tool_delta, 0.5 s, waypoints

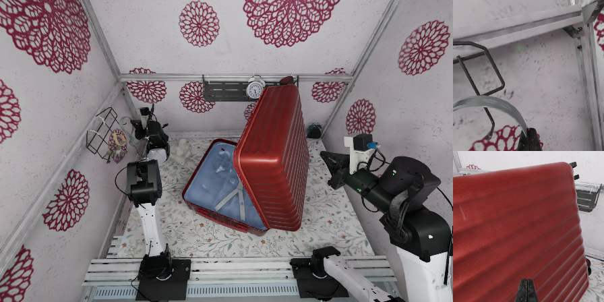R 282 411 339, -45 18 88, 89 0 46, 0. L -443 601 689, -86 -15 49, 44 27 86, 3. Camera 891, 1 76 65, 100 -1 0

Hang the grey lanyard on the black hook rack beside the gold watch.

R500500500500500500500 L472499523499502497497
